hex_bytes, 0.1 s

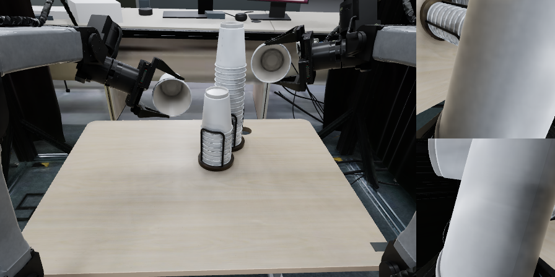R 150 221 654, -89 26 37, 24 97 -9, 87. L -80 286 605, 87 47 18, 38 -84 38, 88. Camera 533, 1 55 83, 100 -1 0

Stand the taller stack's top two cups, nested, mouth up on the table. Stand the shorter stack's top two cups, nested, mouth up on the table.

7D688F8177DB7C38E216D80D7B980B82C79C72C179
